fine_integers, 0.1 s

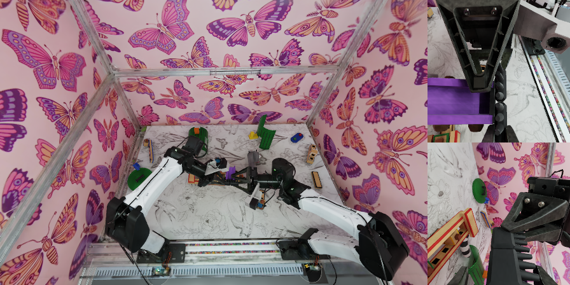R 223 -14 224, 14 97 -19, 12 17 98, 58. L 218 40 227, -20 -81 -56, -98 18 9, 11. Camera -105 73 888, 62 0 -78, -2 -100 -1
22309,-1392,22357,2856,23778,19836,5775,21782,3974,22742,14731,-16945,6900,1050

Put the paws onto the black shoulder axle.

22847,-1314,22912,3132,23538,19811,5853,21811,3961,22750,14725,-16952,6920,0
